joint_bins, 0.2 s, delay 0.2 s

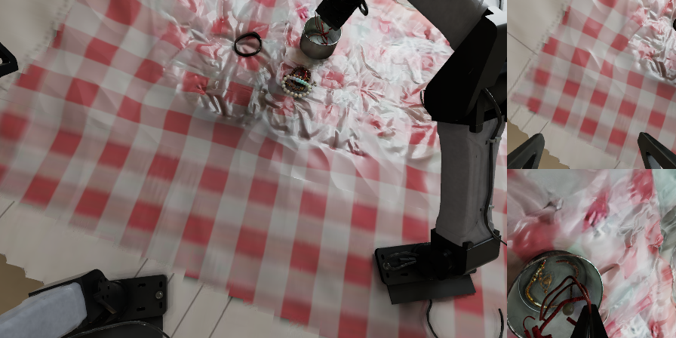R joints 13 142 134 -54 13 -35, 584 -209 87, 49 -12 -86, 59 -69 43, 2. L joints 11 77 100 -84 6 10, 277 351 309, 48 1 -88, 0 -100 -1, 92. Camera 48 73 547, 32 -9 -94, -11 -99 6

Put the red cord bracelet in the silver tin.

128 135 128 131 128 128 0 128 128 128 128 128 128 255
